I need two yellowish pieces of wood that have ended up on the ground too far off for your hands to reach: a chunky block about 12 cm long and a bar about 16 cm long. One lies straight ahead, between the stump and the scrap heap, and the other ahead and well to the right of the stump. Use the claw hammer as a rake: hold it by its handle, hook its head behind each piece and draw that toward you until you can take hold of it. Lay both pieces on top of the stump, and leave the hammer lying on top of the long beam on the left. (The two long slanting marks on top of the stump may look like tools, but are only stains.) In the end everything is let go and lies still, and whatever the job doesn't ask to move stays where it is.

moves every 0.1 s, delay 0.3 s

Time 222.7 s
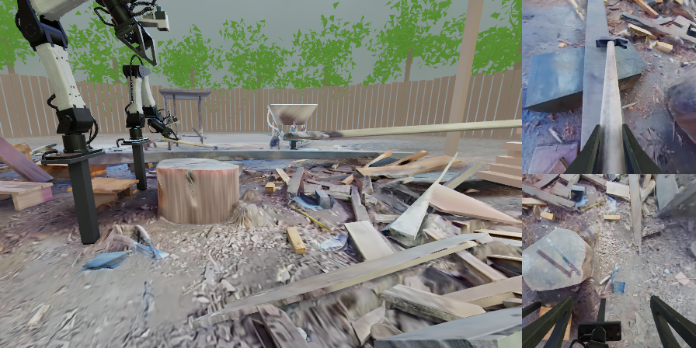C513 R415459450547588503511498401094 L365538652577561518528492404025

L513512528512494496490
L504514525512494498490
L500516523512494500490
L498513520511494502490
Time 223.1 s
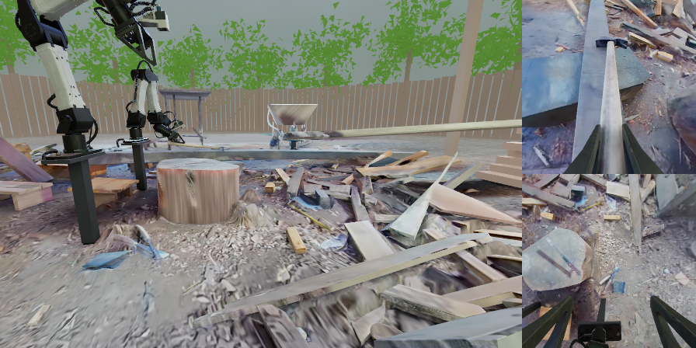C513 R415459450547588503511498401094 L373542655581556519529489405025

L496513518510494503490
L495514517509494504490
L494516516509494504490
L494515515508494505490
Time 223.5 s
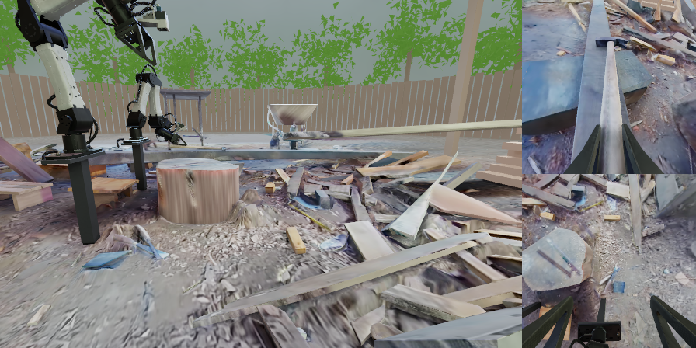C513 R415459450547588503511498401094 L375546657583552520529491405025

L493512515507494505517
L493511514506494506517
L492510514506494506515
L489516514504491509500
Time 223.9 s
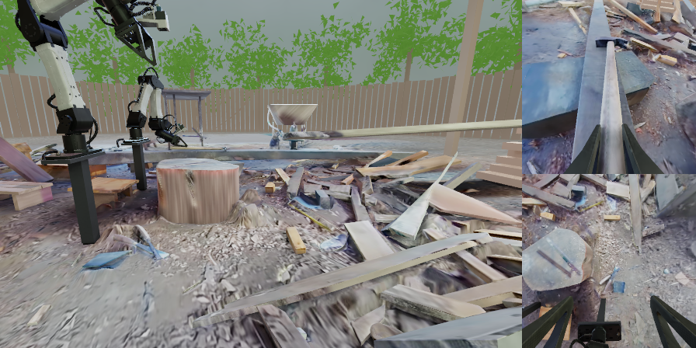C513 R415459450547588503511498401094 L375547657584550521528492404026

L488519515503490510500
L487520513502490511500
L487522512499491517500
L487522512497491523500
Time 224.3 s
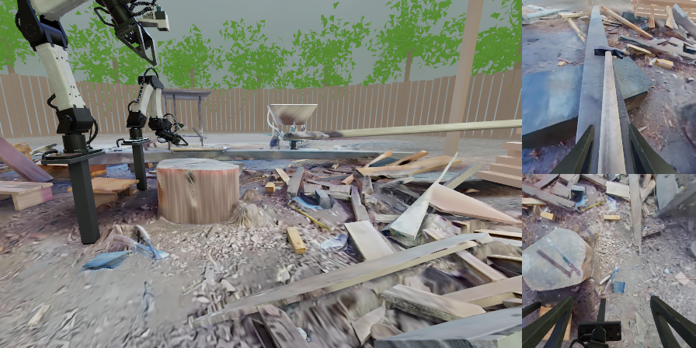C513 R415459450547588503511498401094 L377545658587545521526495403041

L488522510496492525500
L489519507496494526500
L487516505497494521500
L485514504498495518500
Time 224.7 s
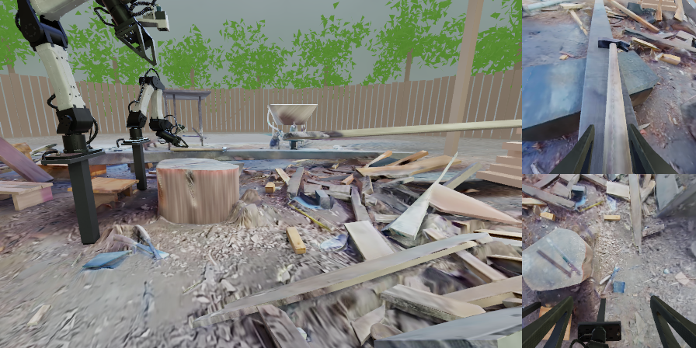C513 R415459450547588503511498401094 L376549659582553522529495404041

L485512504499495514500
L486509506501495513500
L488506507502496511500
L489505508503496510500
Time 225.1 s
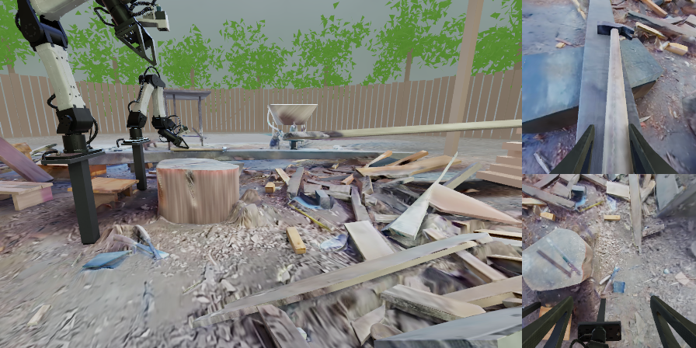C513 R415459450547588503511498401094 L376551658576561520530494405041

L490504507503496509500
L491504507502496508500
L492504507502497506500
L494504506501497505500
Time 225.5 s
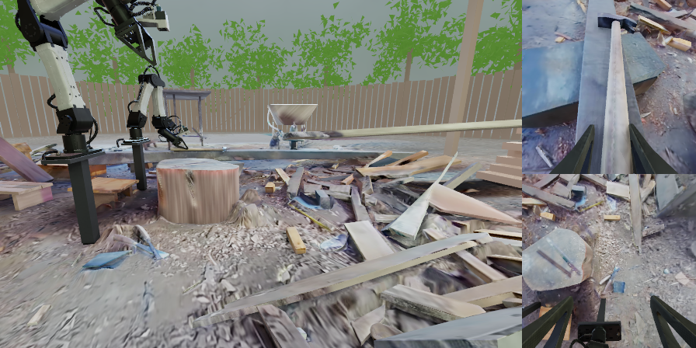C513 R415459450547588503511498401094 L375552659574564521531495405041

L495504504501498503500
L496503504501498502500
L498501503
L499501502
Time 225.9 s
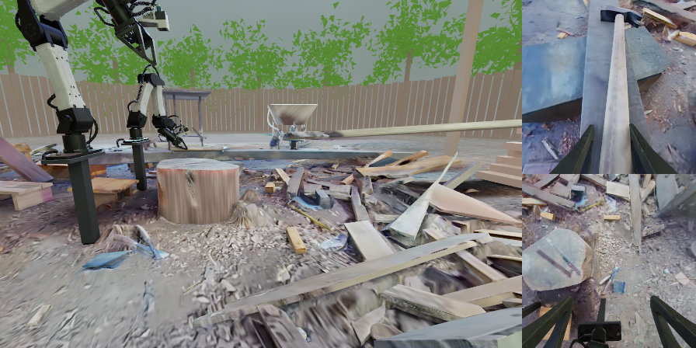C513 R415459450547588503511498401094 L374552659570568522533498405041

hold
hold
L503499500500503500500
L506499498500507500500
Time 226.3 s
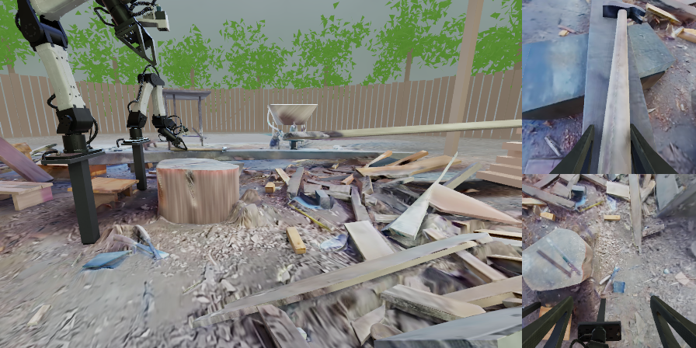C513 R415459450547588503511498401094 L373553660569568523533499406041

L509498497500510499500
L508499495499509499500
L507501492498507498500
L506501490497505497460
L506501489497504497460
L506501490497503497471
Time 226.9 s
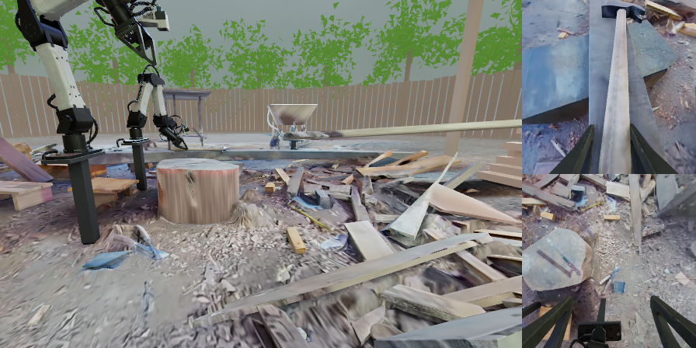C513 R415459450547588503511498401094 L374552662569569522529502404041

L505501491497503497471
L505501492497503497470
L505501492497502497490
L504501493497502497490
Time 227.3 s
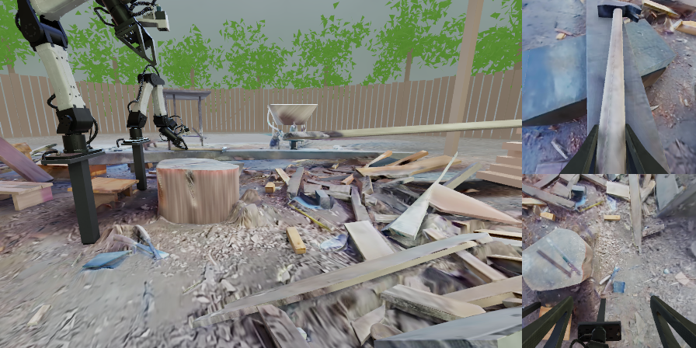C513 R415459450547588503511498401094 L374552661569569521527502404030

L504501494497502497490
L503501495497501498490
L502501496
L501501497
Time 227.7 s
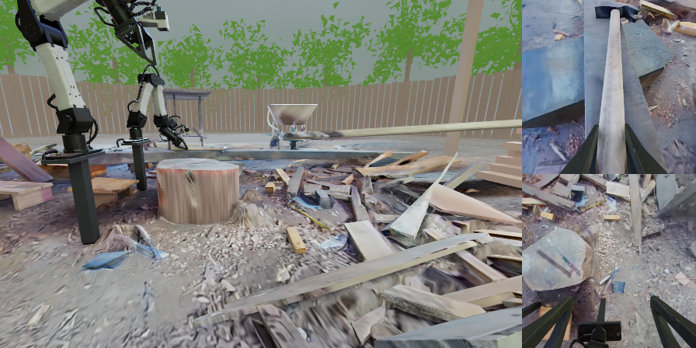C513 R415459450547588503511498401094 L374552661570569519525501403029

L501501497
L501501497
L501501497
L500501498
L500501498
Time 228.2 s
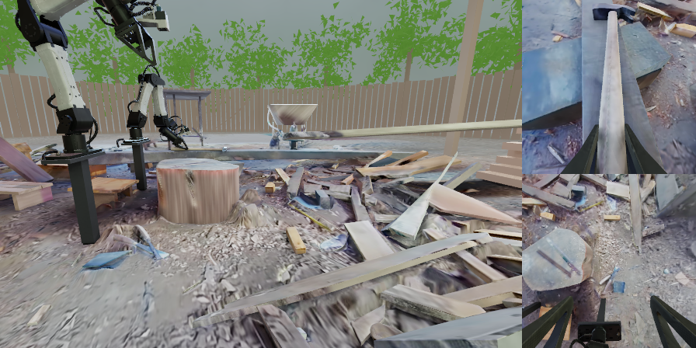C513 R415459450547588503511498401094 L375552660571568519525500403029

hold
hold
hold
hold
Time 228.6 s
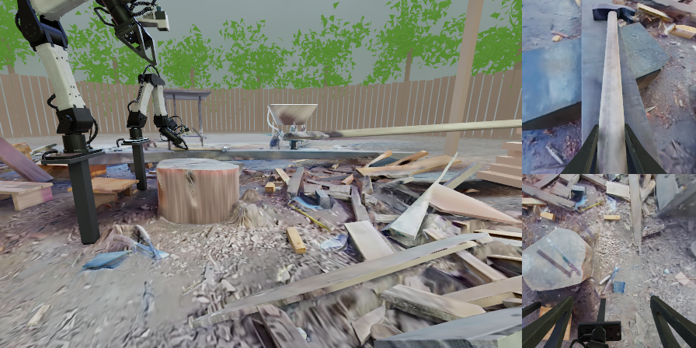C513 R415459450547588503511498401094 L375552660571568518525500403029

L500476499
L500452499
L500429500
L500414504504501499490
L502431510507501497490
L502455511507501497490
L504470513509503495490
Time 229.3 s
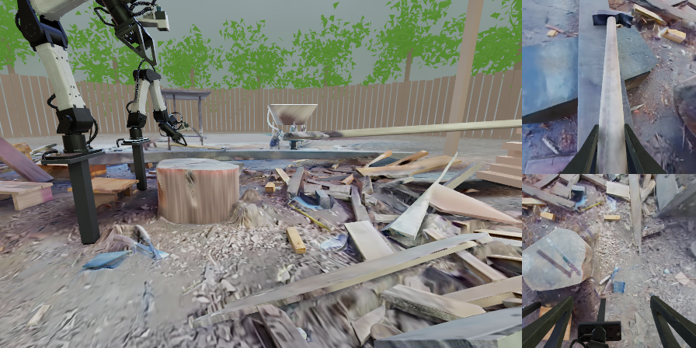C513 R415459450547588503511498401094 L374540657569571514526493404029

L505472516511503494490
L508469522515503493490
L508469523515503492490
L508469522515503492490
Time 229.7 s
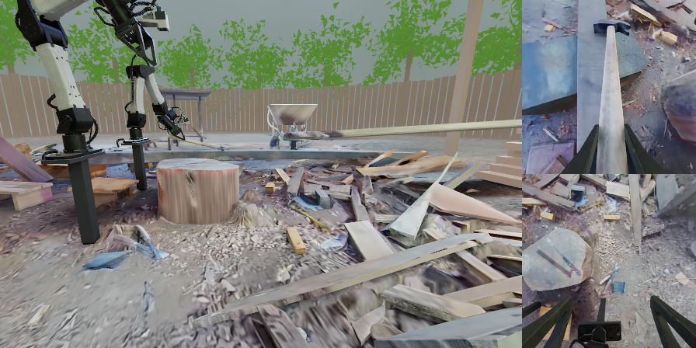C513 R415459450547588503511498401094 L373536654566575510528488405029

L508472521514503493490
L508478516511503494490
L506487510508502495490
L503494506505501497490
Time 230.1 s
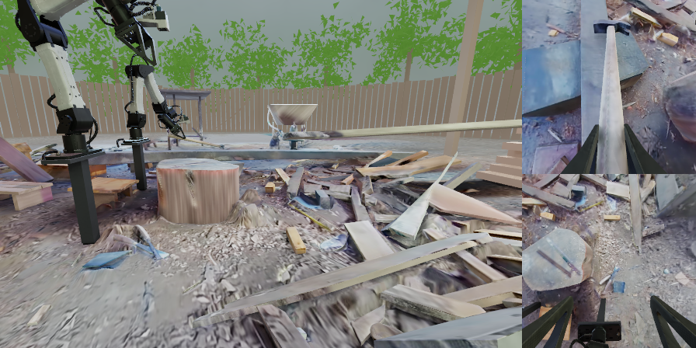C513 R415459450547588503511498401094 L374532657567573513527493404029

L501498503503500498490
hold
hold
L499502499
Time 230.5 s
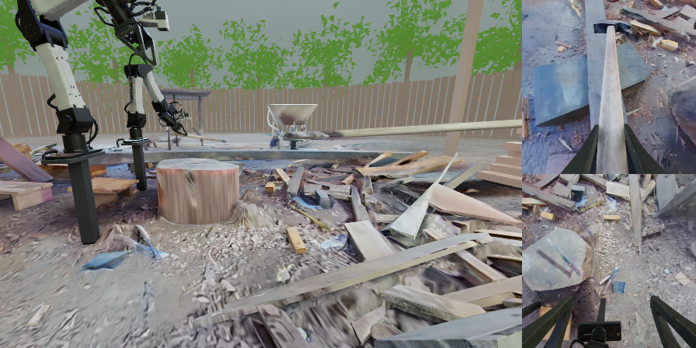C513 R415459450547588503511498401094 L376529659571569516524498403029

L499503497
L499503497
L499504496
L499504496
